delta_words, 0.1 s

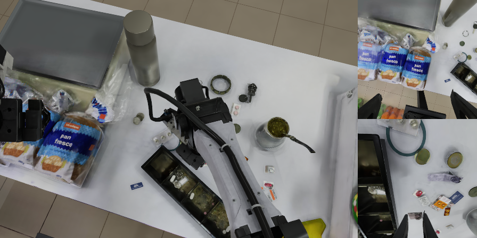R 53 702 187, 5 100 2, 67 -5 74, 18. L -282 473 193, 4 90 43, 100 -2 -5, 92. Camera 782, 0 93 37, 100 0 0

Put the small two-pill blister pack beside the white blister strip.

R right 20 up 6 away 37 tipaway 3 cw 4 tipleft 5 close 5 L right 0 tipaway 0
